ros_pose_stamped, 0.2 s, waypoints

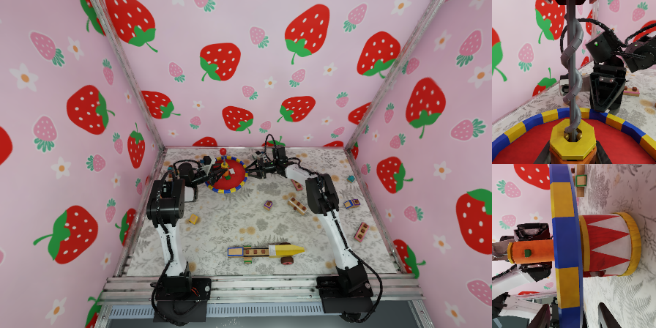R 497 56 94, -13 98 -15, 3 -15 -99, 38. L 480 173 149, 49 -87 -1, -87 -49 -1, 31. Camera -114 86 904, 63 -2 -78, -2 -100 2
right_pose: {position: {x: 0.4967, y: 0.0561, z: 0.0937}, orientation: {x: -0.758, y: -0.053, z: 0.040, w: 0.649}}
right_gripper: {position: 0.0381}
left_pose: {position: {x: 0.4796, y: 0.1728, z: 0.1489}, orientation: {x: 0.614, y: -0.361, z: 0.608, w: 0.350}}
left_gripper: {position: 0.0314}

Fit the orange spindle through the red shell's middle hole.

right_pose: {position: {x: 0.4970, y: 0.0562, z: 0.0950}, orientation: {x: -0.756, y: -0.053, z: 0.040, w: 0.652}}
right_gripper: {position: 0.0333}
left_pose: {position: {x: 0.4796, y: 0.1728, z: 0.1489}, orientation: {x: 0.614, y: -0.362, z: 0.608, w: 0.350}}
left_gripper: {position: 0.0000}
